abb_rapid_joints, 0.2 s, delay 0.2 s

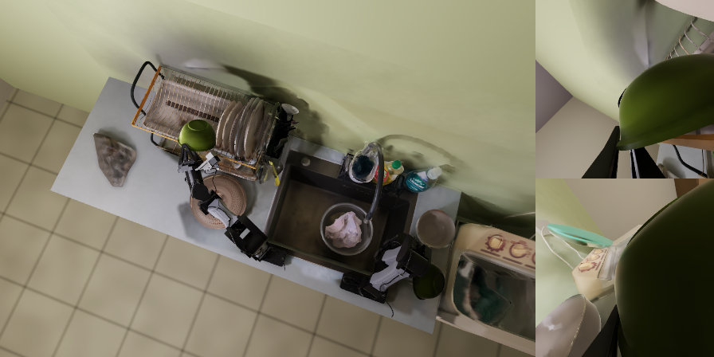R joints -15 117 13 81 73 55, 198 -447 62, 0 -99 -13, -85 7 -53, 14. L joints 67 95 53 65 30 58, 265 627 354, 79 53 32, 43 -11 -90, 14. Camera -6 209 1535, 21 7 -97, 33 -94 0
T_ROB_R: MoveAbsJ [-14.8,117.2,13.0,81.0,73.2,55.3], vmax, fine, tool0;
T_ROB_R: g_MoveTo 13.6;
T_ROB_L: MoveAbsJ [66.5,94.9,53.0,64.8,30.4,58.3], vmax, fine, tool0;
T_ROB_L: g_MoveTo 14.0;

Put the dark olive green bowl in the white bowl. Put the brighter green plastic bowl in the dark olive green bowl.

T_ROB_R: MoveAbsJ [-14.9,117.3,13.0,81.6,73.2,55.2], vmax, fine, tool0;
T_ROB_R: g_MoveTo 0.0;
T_ROB_L: MoveAbsJ [66.5,94.9,53.1,65.1,30.7,58.4], vmax, fine, tool0;
T_ROB_L: g_MoveTo 0.0;
